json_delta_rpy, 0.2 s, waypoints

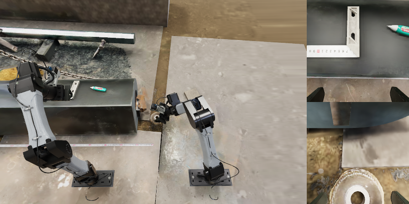R 398 -34 27, 12 70 -70, 99 -14 3, 83. L 328 409 403, 42 -1 -91, 2 -100 2, 87. Camera -114 -36 1091, 50 2 -87, 0 -100 -3

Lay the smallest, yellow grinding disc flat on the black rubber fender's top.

{"right": {"rotation": {"roll": 0.0, "pitch": -0.1, "yaw": -0.1}, "grip": 0.91}, "left": {"position": {"x": -12.3, "y": -3.1, "z": 15.6}, "rotation": {"roll": 1.0, "pitch": -2.0, "yaw": -1.0}, "grip": 0.96}}
